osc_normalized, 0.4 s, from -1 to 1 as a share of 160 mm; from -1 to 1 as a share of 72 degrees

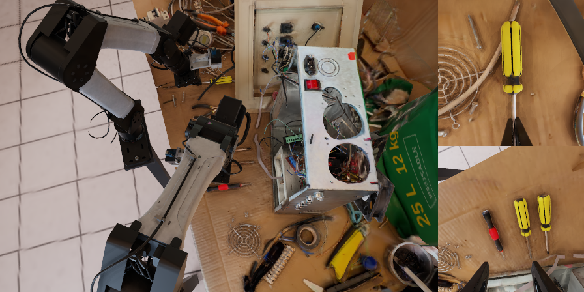R 203 32 105, 5 6 -100, 39 92 7, 48. L 227 339 22, 41 -7 -91, -14 -99 1, 4. Camera 146 -170 817, 10 34 -94, 96 -28 0

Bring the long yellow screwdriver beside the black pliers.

[0.000, 0.000, 0.000, 0.000, 0.000, 0.000, -0.02, -0.105, -0.105, 0.156, 0.000, 0.001, -0.061, 1.00]
